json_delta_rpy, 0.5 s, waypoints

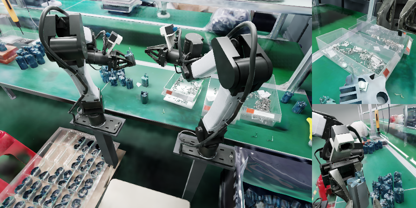R 236 74 255, 9 99 5, 98 -8 -16, 18. L 222 159 195, 40 -89 -20, -90 -43 11, 31. Camera -394 -160 616, 67 22 -71, 31 -95 0

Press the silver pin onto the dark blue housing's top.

{"right": {"position": {"x": -8.1, "y": -33.8, "z": 26.0}, "rotation": {"roll": -1.7, "pitch": -3.4, "yaw": 0.6}}, "left": {"position": {"x": -21.7, "y": 76.9, "z": -47.9}, "rotation": {"roll": 8.4, "pitch": 0.9, "yaw": 21.8}, "grip": 0.00}}
